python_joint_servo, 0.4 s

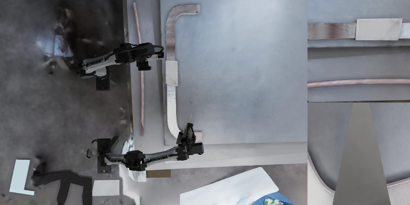R joints 8 130 116 -60 -24 -66, 493 -114 101, 20 43 -88, 96 -25 9, 55. L joints 13 78 98 -83 5 11, 281 298 308, 48 2 -88, 1 -100 -2, 93. Camera 240 68 2000, 3 0 -100, 100 -2 3
right.servo_j([0.138, 2.272, 2.029, -1.046, -0.411, -1.145])
right.gripper.move(0.055)
left.servo_j([0.225, 1.353, 1.716, -1.442, 0.091, 0.198])
left.gripper.move(0.093)

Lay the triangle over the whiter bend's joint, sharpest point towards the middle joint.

right.servo_j([0.066, 2.469, 2.279, -1.380, -0.491, -1.659])
right.gripper.move(0.051)
left.gripper.move(0.092)
